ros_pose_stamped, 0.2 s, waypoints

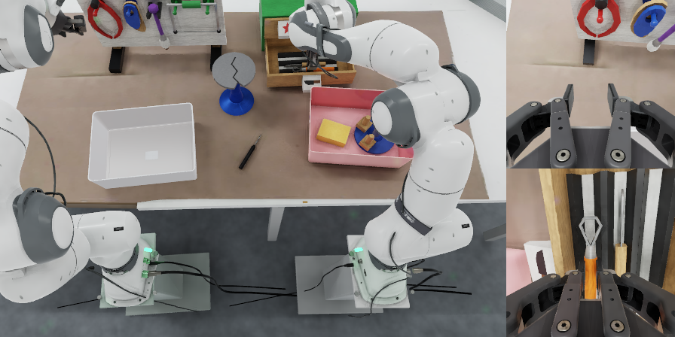R 615 -204 63, -10 -1 -100, 100 -1 -10, 15. L 527 482 343, 49 4 -87, 8 -100 0, 44. Camera -192 -12 1110, 38 1 -92, 0 -100 -1
right_pose: {position: {x: 0.6149, y: -0.2036, z: 0.0631}, orientation: {x: -0.708, y: -0.704, z: 0.037, w: 0.030}}
right_gripper: {position: 0.0151}
left_pose: {position: {x: 0.5266, y: 0.4824, z: 0.3431}, orientation: {x: -0.966, y: -0.039, z: -0.256, w: 0.011}}
left_gripper: {position: 0.0438}

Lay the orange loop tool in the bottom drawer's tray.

right_pose: {position: {x: 0.6154, y: -0.1966, z: 0.0649}, orientation: {x: -0.694, y: -0.720, z: 0.028, w: 0.022}}
right_gripper: {position: 0.0001}
left_pose: {position: {x: 0.5268, y: 0.4826, z: 0.3431}, orientation: {x: -0.966, y: -0.039, z: -0.256, w: 0.011}}
left_gripper: {position: 0.0435}
